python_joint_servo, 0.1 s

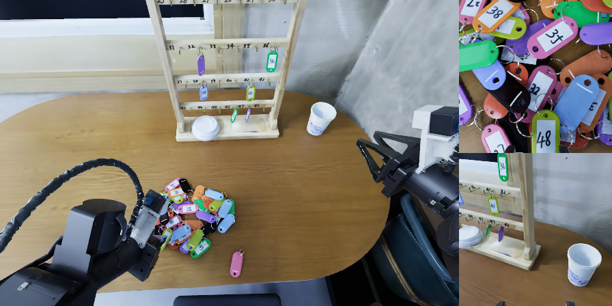R joints -34 56 27 9 -58 -17, 302 -262 220, 89 42 -18, 42 -91 -1, 38. L joints -17 41 14 -29 7 11, 187 151 39, 49 -28 -83, -50 -87 0, 29. Camera 55 3 548, 56 -2 -83, -2 -100 1
right.servo_j([-0.600, 0.976, 0.469, 0.155, -1.007, -0.290])
right.gripper.move(0.038)
left.servo_j([-0.290, 0.721, 0.251, -0.512, 0.131, 0.196])
left.gripper.move(0.029)

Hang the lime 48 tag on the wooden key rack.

right.gripper.move(0.039)
left.servo_j([-0.307, 0.742, 0.211, -0.453, 0.145, 0.187])
left.gripper.move(0.030)
